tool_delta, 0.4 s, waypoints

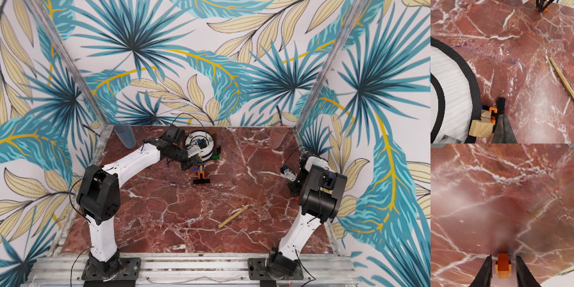R 404 893 417, 5 100 -8, 85 0 52, 29. L -50 754 492, 71 70 11, 24 -10 -97, 0. Camera 911, 2 78 63, 100 -2 0

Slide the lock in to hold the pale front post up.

R496494466500501500471 L500500500500500500500
